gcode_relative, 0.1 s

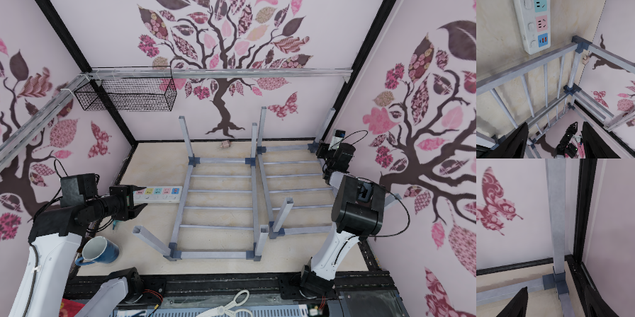R 545 -490 183, 98 -15 -17, -16 -99 -5, 58. L 249 266 237, 63 -38 -68, 74 3 67, 57. Camera -57 -61 798, 64 -1 -77, -2 -100 -1

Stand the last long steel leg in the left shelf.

M2
